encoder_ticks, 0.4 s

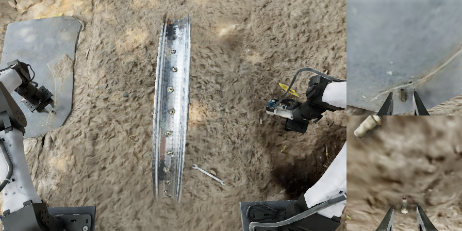R joints -23 135 66 -22 1 -86, 317 -444 11, -2 1 -100, 89 -45 -2, 30. L joints 24 180 138 -53 3 -22, 445 501 -90, -6 -7 -100, 72 -70 0, 25. Camera 60 -1 870, 33 -2 -94, -3 -100 1
1787,3587,2794,1799,2054,1073,30,2319,4101,3615,1448,2077,1801,25

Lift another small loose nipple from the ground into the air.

1789,3598,2792,1812,2055,1074,0,2319,4097,3623,1431,2077,1801,26
